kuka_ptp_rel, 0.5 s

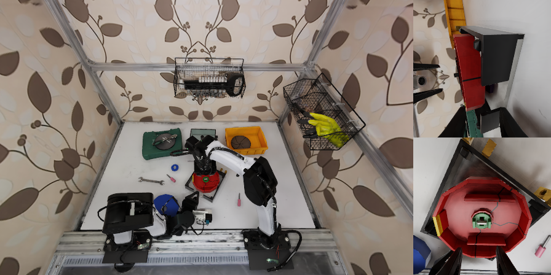R joints 45 115 99 -74 0 42, 273 -33 108, 0 0 -100, 5 -100 0, 41. L joints -80 106 19 59 -51 68, 183 11 49, 86 -40 -32, -29 15 -95, 40. Camera -121 -35 885, 63 -1 -78, -1 -100 0

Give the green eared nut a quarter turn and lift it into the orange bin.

R: PTP_REL {A1 -0.18, A2 0.36, A3 -5.11, A4 7.81, A5 0.27, A6 -0.20}
R: GRIP(42.0)
L: PTP_REL {A1 2.25, A2 2.68, A3 1.55, A4 3.38, A5 1.33, A6 1.63}
L: GRIP(40.5)
